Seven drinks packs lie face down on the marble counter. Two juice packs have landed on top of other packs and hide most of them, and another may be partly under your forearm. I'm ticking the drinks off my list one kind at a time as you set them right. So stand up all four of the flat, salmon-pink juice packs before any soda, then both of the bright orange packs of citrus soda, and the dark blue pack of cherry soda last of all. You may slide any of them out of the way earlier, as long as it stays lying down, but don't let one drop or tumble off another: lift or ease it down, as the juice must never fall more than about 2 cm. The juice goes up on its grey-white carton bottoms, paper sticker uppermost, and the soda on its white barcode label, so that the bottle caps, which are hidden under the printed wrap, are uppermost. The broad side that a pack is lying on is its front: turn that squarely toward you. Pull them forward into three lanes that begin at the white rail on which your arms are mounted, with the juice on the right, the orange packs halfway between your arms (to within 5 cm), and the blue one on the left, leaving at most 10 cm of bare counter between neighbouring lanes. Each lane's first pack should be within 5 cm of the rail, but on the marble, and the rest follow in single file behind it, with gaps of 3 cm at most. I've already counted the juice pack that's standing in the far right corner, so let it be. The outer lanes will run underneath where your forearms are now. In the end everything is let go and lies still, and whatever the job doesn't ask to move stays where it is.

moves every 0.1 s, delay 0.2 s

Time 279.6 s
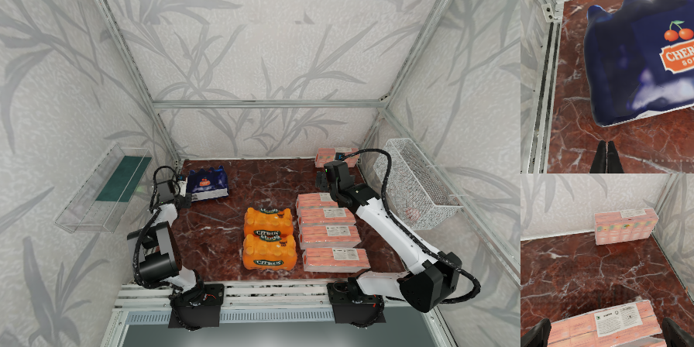C550 R574655376523555580597493477091 L406701382492571570599512499000

L482479551520503492500
L493469538519504497500
L500463526517504501500
L499464523515503503500
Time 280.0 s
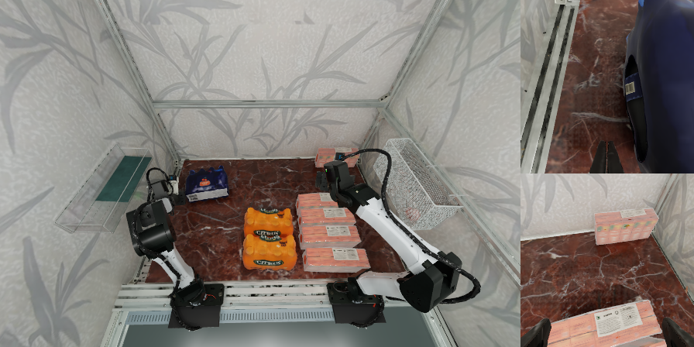C550 R574655376523555580597493477091 L396711391496570571600498508000

L497464522515503504500
L496465522515502504500
L496467520514502504500
L496473516511501504500
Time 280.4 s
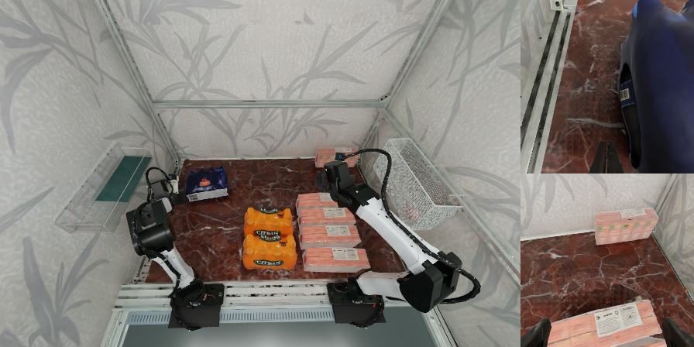C550 R574655376523555580597493477091 L396709393498568573600496506000

L497479511508501504500
L498484507506500503500
L499489504504500502500
L499494501
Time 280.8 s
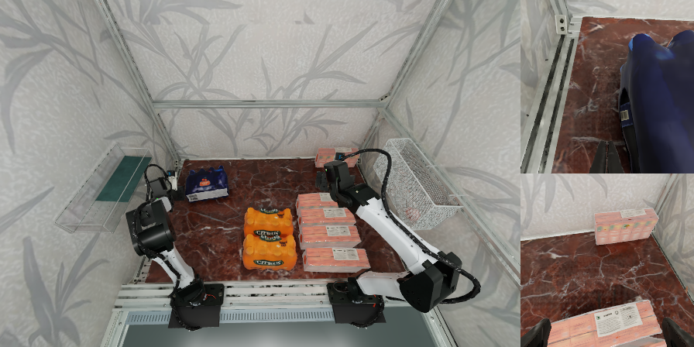C550 R574655376523555580597493477091 L395704397497562579600498505000

hold
L500503498
L501504498
L501503498
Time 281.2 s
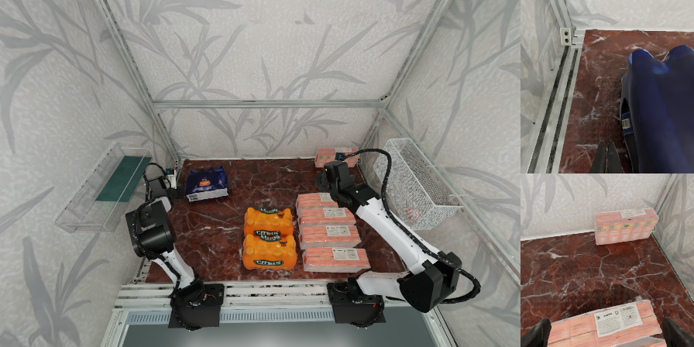C550 R574655376523555580597493477091 L395701398496559581600499505000

L501503498
L501504498
L501503498
L500503498
L500503498
L500503498
L501503499
L501503499
L501503499
L513511496496501498500
L526518495494503496500
L533523493493504494500
L538524490492505493500
L538523486492505492500
L540524486492507491500
L545522485492508492500
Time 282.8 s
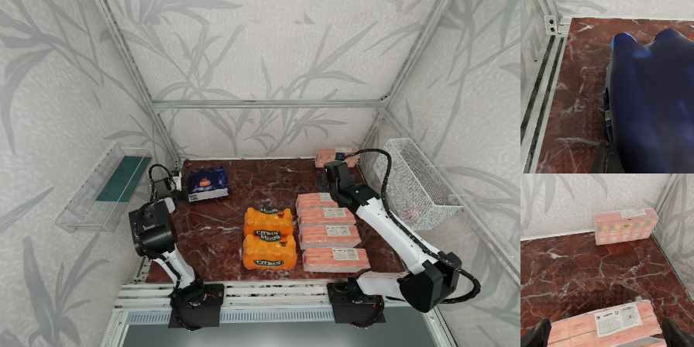C550 R574655376523555580597493477091 L401705396499562578600497503000

L547519485493508492500
L551517483494508493500
L554515482495508493500
L557514483495509494500
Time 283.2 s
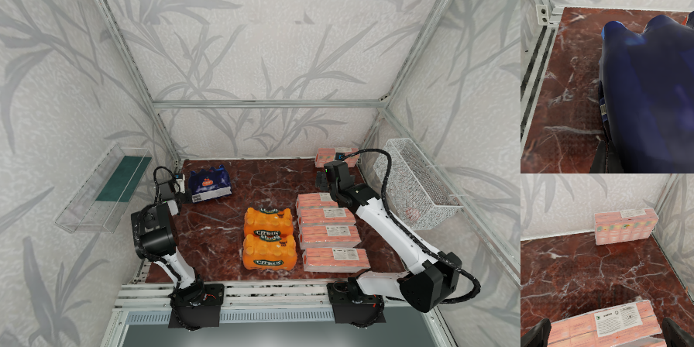C550 R574655376523555580597493477091 L406707393500564577600496504000

L558512485496509494500
L557510488497509495500
L555508491498508495500
L551504494499507496500
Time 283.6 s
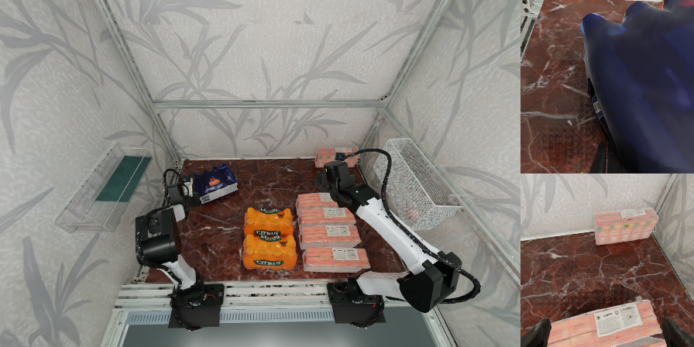C550 R574655376523555580597493477091 L417708389502565576600495502000

L547501497500505497500
L544499500501504498500
L543497503502503499500
L542495506503503499500
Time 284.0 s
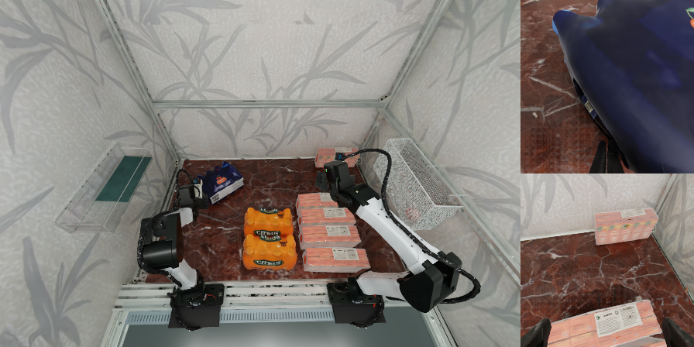C550 R574655376523555580597493477091 L428709386504566575600495500000

L541494508504502499500
L539492511505502499500
L538491513505501499500
L537490517506500499500
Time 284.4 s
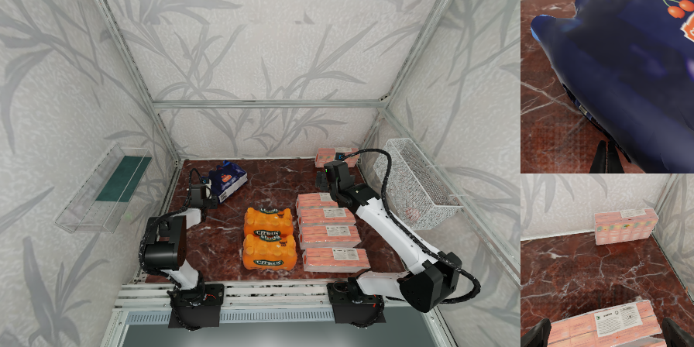C550 R574655376523555580597493477091 L438709386502567574600497500000

L537489521506500499500
L536489526506499499500
L535488529506499499500
L526489525506499498500
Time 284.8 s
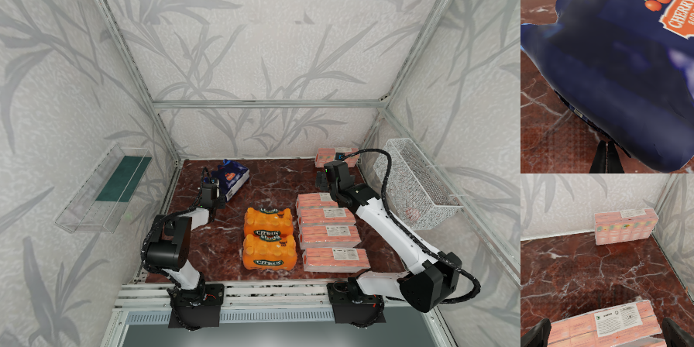C550 R574655376523555580597493477091 L447709387499566575600500501000

L518489520506500498500
L511490517505500498500
L505487512506499499500
L501485509507498500500
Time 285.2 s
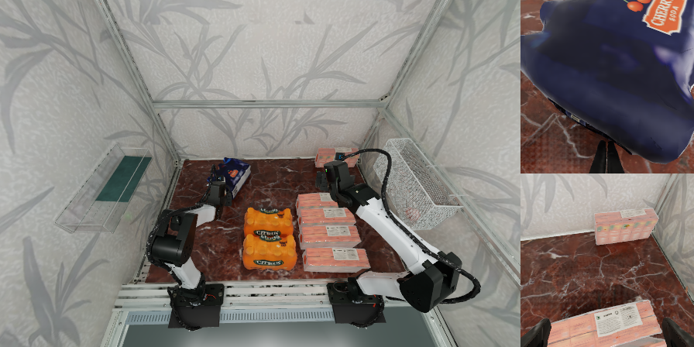C550 R574655376523555580597493477091 L453709390499566575600500501000

L498483506507498500500
L496482504507497500500
L495482502507497500500
L493487500505496501500
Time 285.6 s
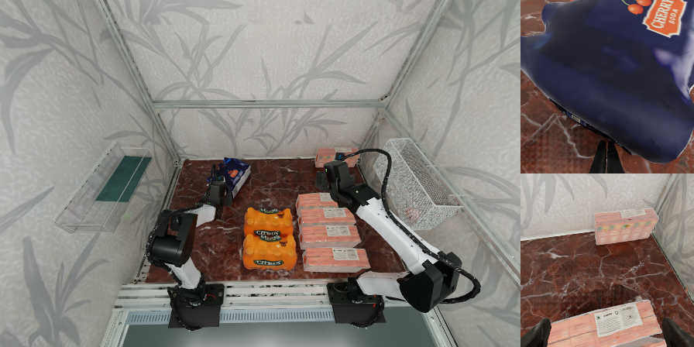C550 R574655376523555580597493477091 L453707390499565576600499502000

L491493497503496502500
L489496496502496502500
L489497496502496502500
L492497498502497502500
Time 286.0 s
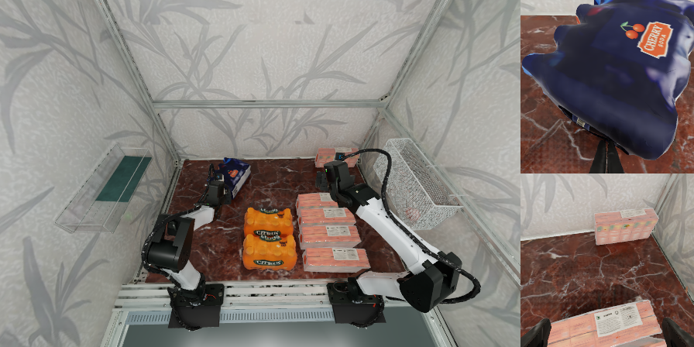C550 R574655376523555580597493477091 L452703390499561579600499502000

L493498500502497502500
L493499501502497502500
L493499501501497502500
L494499501501497502500
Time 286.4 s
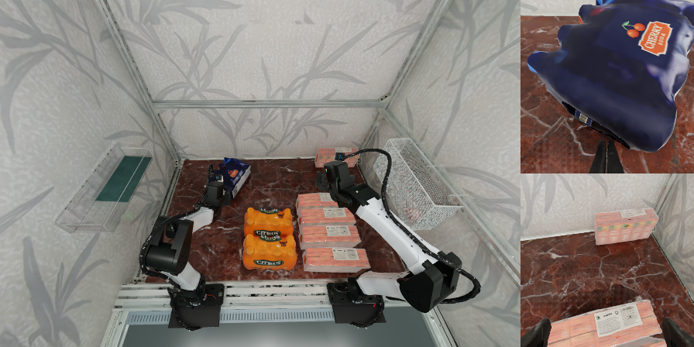C550 R574655376523555580597493477091 L452702389499561579600499503000

L494499501501497502500
L494499501501497502500
L496499501
L498500501
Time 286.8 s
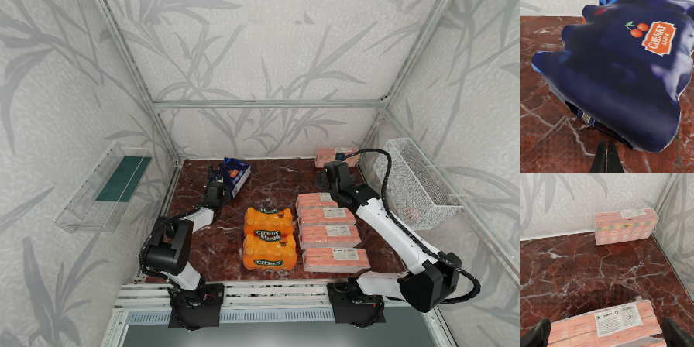C550 R574655376523555580597493477091 L451702389497560580600500504000

hold
hold
hold
hold
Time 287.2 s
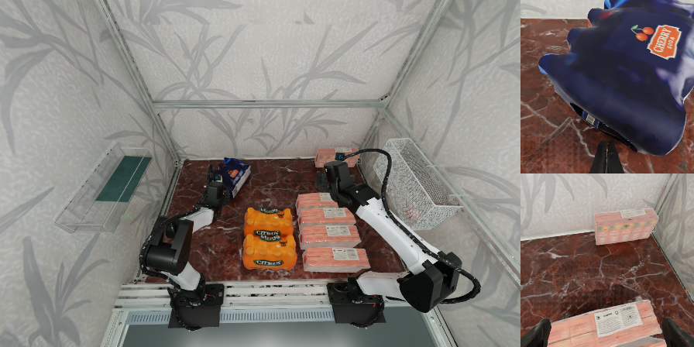C550 R574655376523555580597493477091 L450702389495560580600501506000

L490497494497499488500
L479492488495497477500
L472491491492496463514
L476494496490498453509
L487502507489502447540
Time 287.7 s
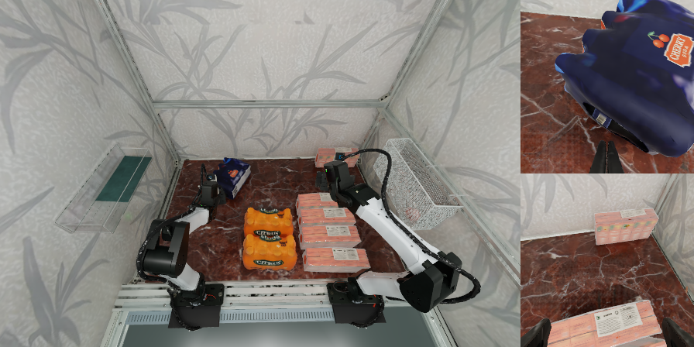C550 R574655376523555580597493477091 L443699389497560580599490511001

L495502516490505444540
L499506523492508442540
L500508524494509441540
L498509527496512440536
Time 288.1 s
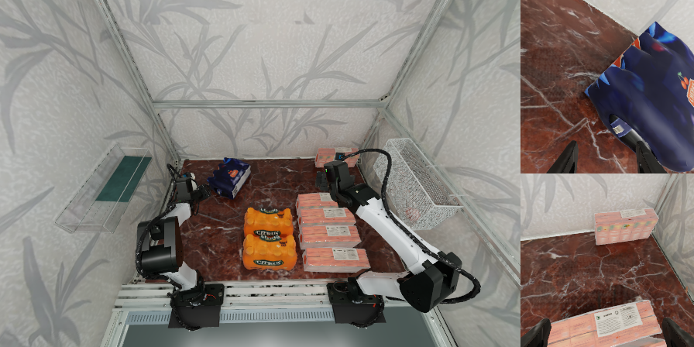C550 R574655376523555580597493477091 L431699392519560578583448521051

L496507530500514440519
L496504530503517446505
L498503525504520453500
L505500514505518468500
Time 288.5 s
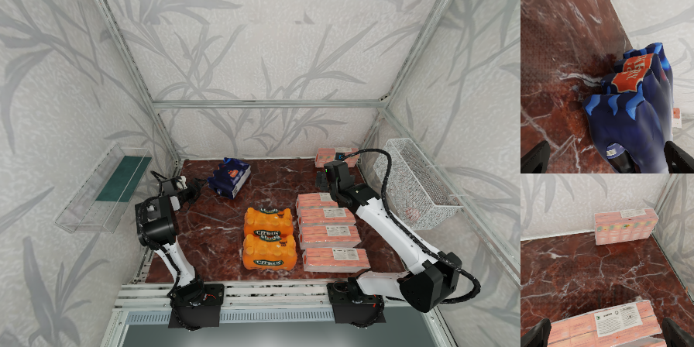C550 R574655376523555580597493477091 L424708401550544574542413524092

L509499505505514480500
L511495497504511489500
L509495497503508493500
L507498497501507495500
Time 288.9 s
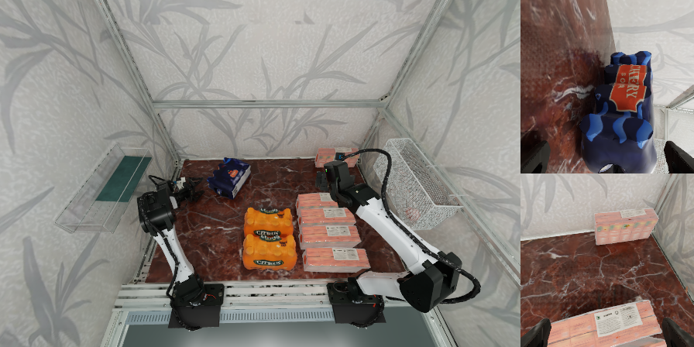C550 R574655376523555580597493477091 L422711407567524570517403518092

L506501497500506495500
L505503497499505496500
L505503498499505496500
L504504498499504497500
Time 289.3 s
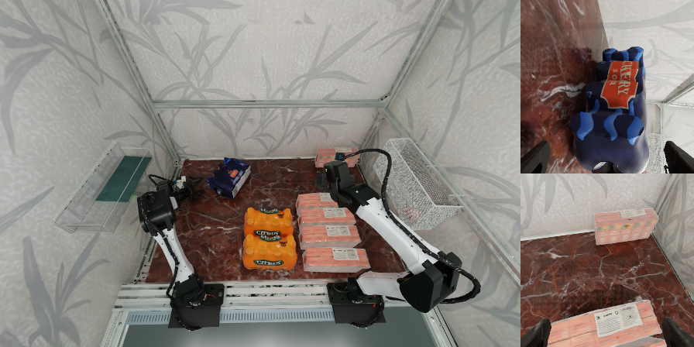C550 R574655376523555580597493477091 L423709407569521569515402515092

L503503498499503497500
L502502498
L501501498
hold
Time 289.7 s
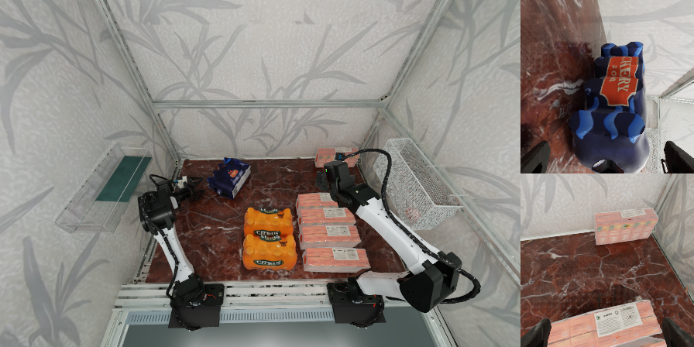C550 R574655376523555580597493477091 L424710407572519567513402514092

hold
hold
L502501504
L506501509
L511501513
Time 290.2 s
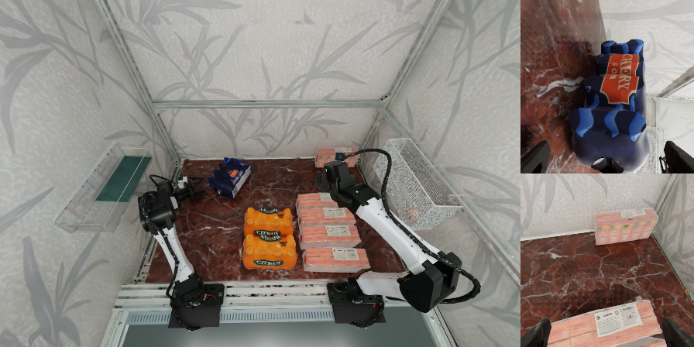C550 R574655376523555580597493477091 L424710406573519566512402514092

L513502515
L517502516
L517501518501498502500
L515500518502498503500
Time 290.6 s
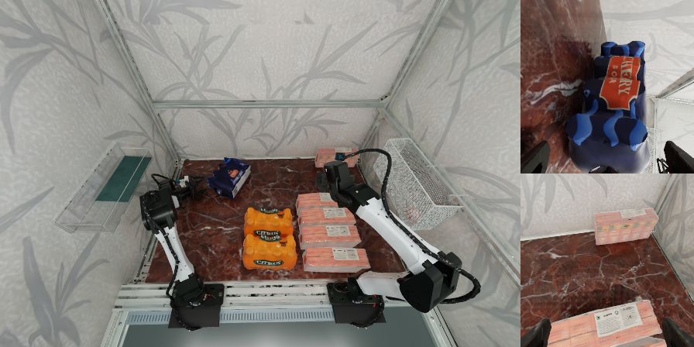C550 R574655376523555580597493477091 L427710409573518565510402516092

L513499517502497503500
L509499514502497503500
L509500510502497502500
L509499507503498502500
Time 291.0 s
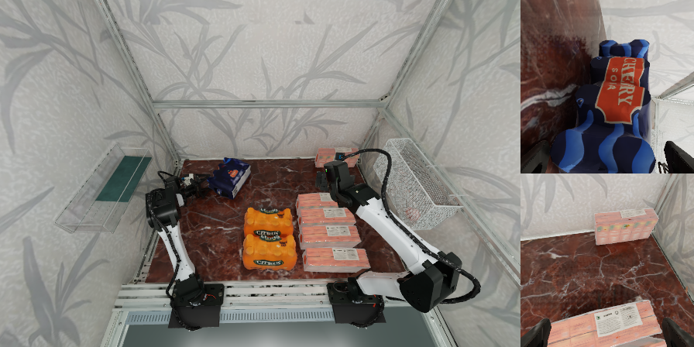C550 R574655376523555580597493477091 L431711412574519565511402517092

L509498506503498502500
L512499505503498503500
L515499504504499503500
L517499503504499503500
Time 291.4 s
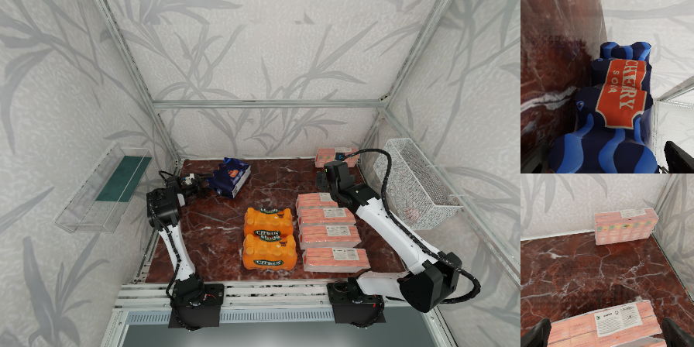C550 R574655376523555580597493477091 L432711413573520566510402518092

L517499502503500502500
L516499501503500502500
L516499500
L515498500
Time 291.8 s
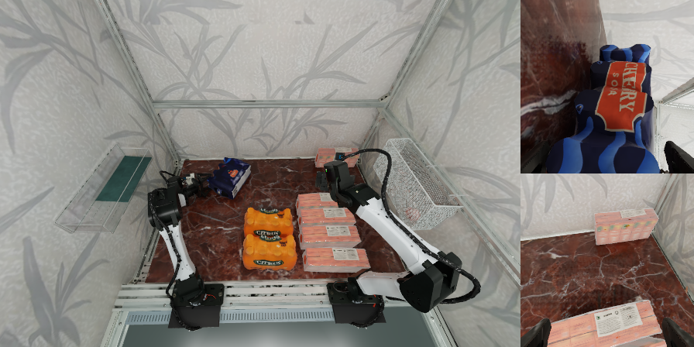C550 R574655376523555580597493477091 L432711414571520567511402517092

L515498500501501501494
L515498500501502501494
L515498500
L514497499502502501500
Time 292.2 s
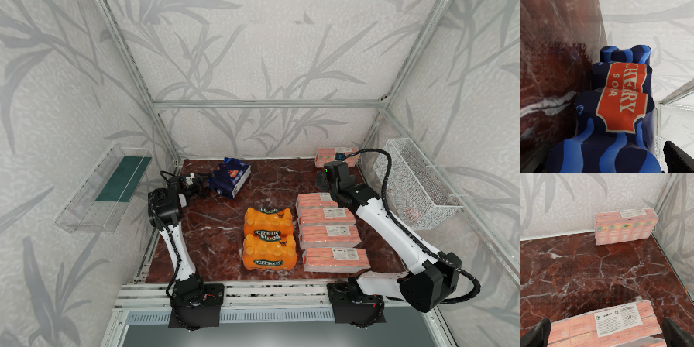C550 R574655376523555580597493477091 L433712414571520568512402517089

L513497499
L513497499
L513497499501503501494
L513497499501503500494
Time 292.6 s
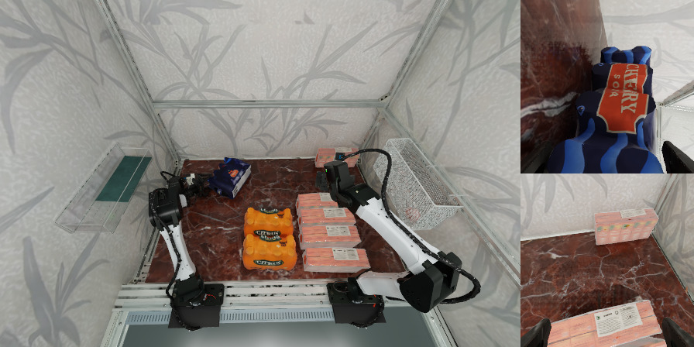C550 R574655376523555580597493477091 L433712414570520569512402517088

L513497499501503500494
L512497498501503500505
L512497498501503500500
L512497498501503500490
L512497498501503500490
L512497498501503500490
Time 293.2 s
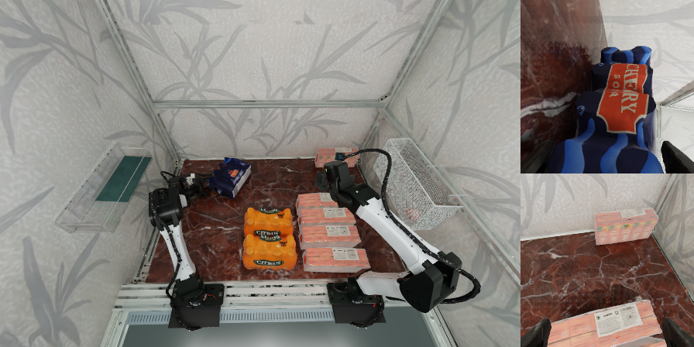C550 R574655376523555580597493477091 L433712414570520569512402517087

L511497498501503500490
L511497498501503500490
L510497498501503500490
L510497498501503500490
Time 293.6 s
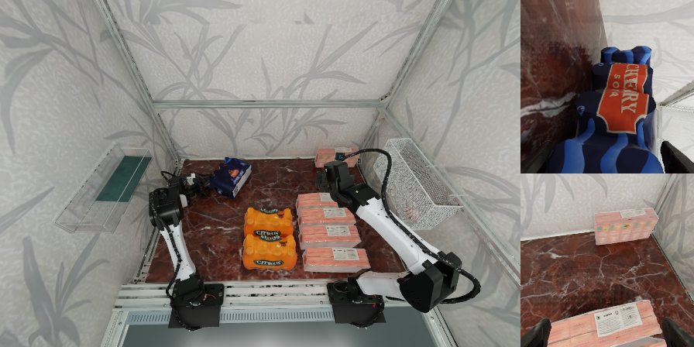C550 R574655376523555580597493477091 L434712415570520569512402517085

L510497498501503500490
L510497498501503500490
L510497498501503500490
L510497498501503500490
L510497498501503500490
L510497498501503500490
L509474501510505502490
L509452505519508504490
L511446504521507507490
L513439503524506511490
L515435502525505515490
L516431500527503519490
L516440498523502520490
L516452496519501519490
L514468492512500518490
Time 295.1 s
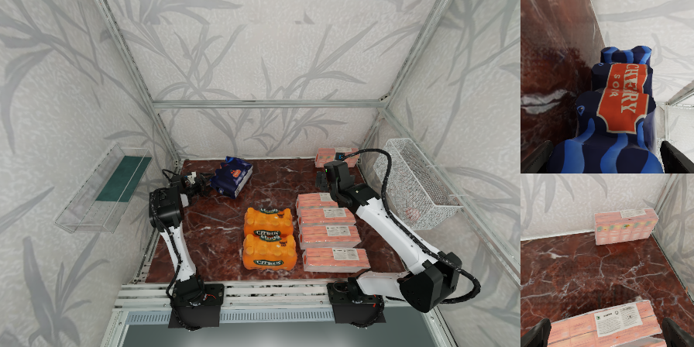C550 R574655376523555580597493477091 L436708414567523570520403513085

L513483489507498517490
L510487492505499514490
L506491495504500510490
L502494498503501507490
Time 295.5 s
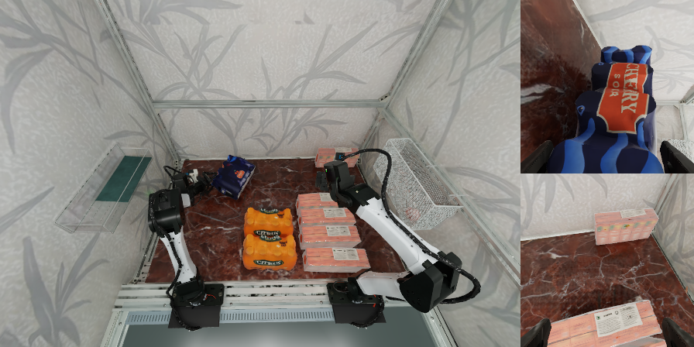C550 R574655376523555580597493477091 L440703411562528573533406508085

L501495498502501506490
L501495498502501506490
L501495498502501506490
L501496498502501506490
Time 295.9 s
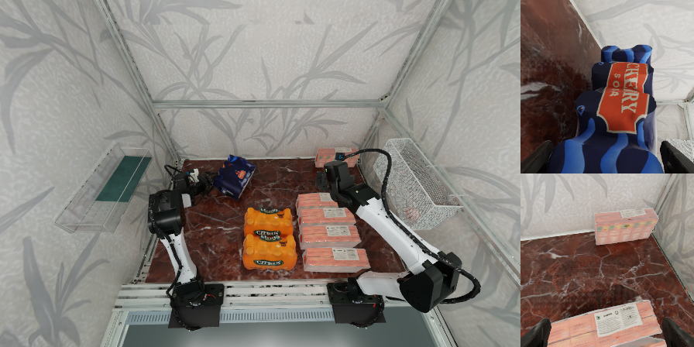C550 R574655376523555580597493477091 L441702411562529573535407507085

L499498499502500504490
hold
L498501500
L498501500
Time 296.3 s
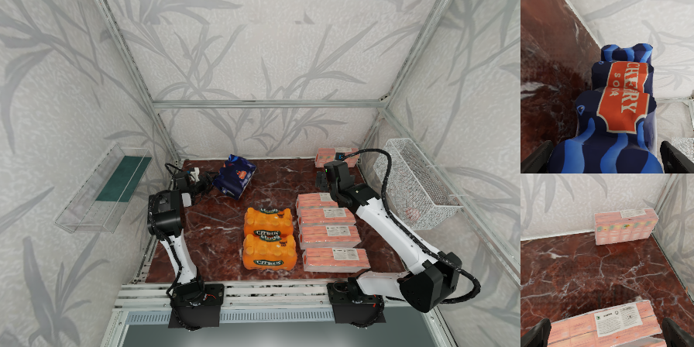C550 R574655376523555580597493477091 L442701410561530573539408506085

L498501500
L498501500
L498501500
L498501500
L498501500
L498501500
L498501500
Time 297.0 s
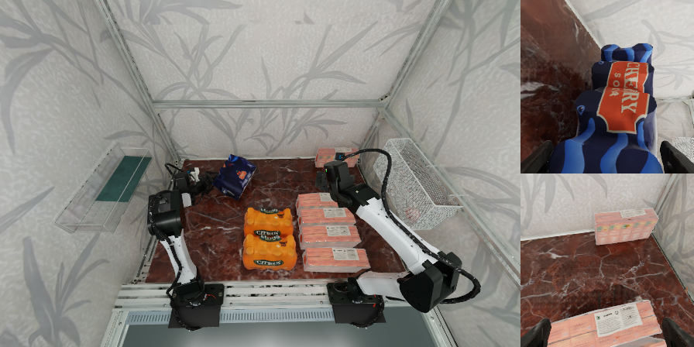C550 R574655376523555580597493477091 L442701410561530573539408505085

hold
hold
hold
L505496497502498507490
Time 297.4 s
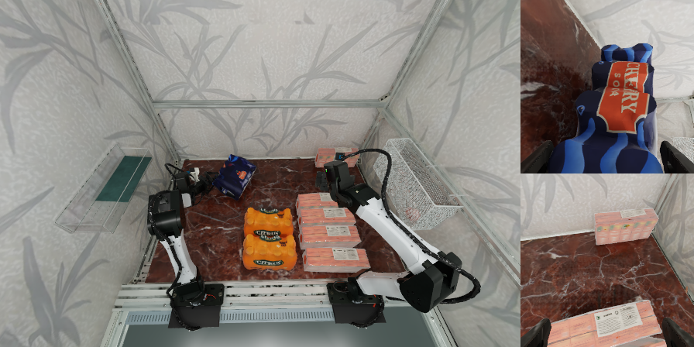C550 R574655376523555580597493477091 L442701410561530573539408505085

L511492493504496514490
L517490489505495520490
L520492489505495524490
L519501488502494525490
L518509487499493525490
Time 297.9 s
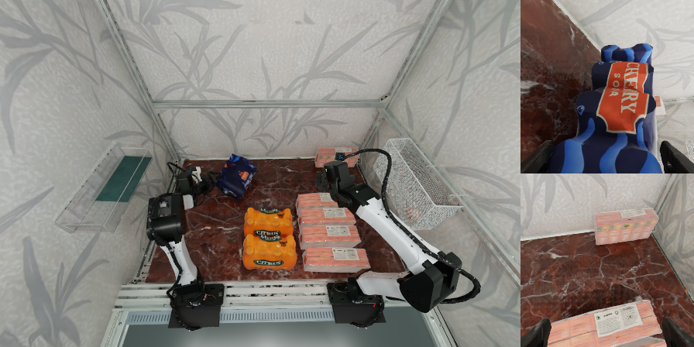C550 R574655376523555580597493477091 L445697407554534577551414502085

L518520484495493525490
L516530482491491525490
L515538480489490525490
L514544478487489526490
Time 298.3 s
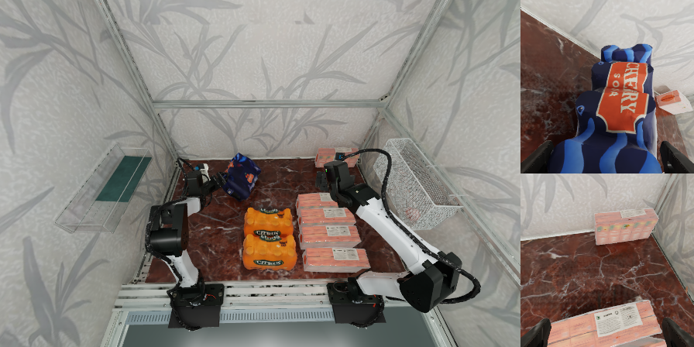C550 R574655376523555580597493477091 L454691404544538582571429495085

L513546479486487527490
L511548480486486527490
L509551482485484527490
L506552483485483526490
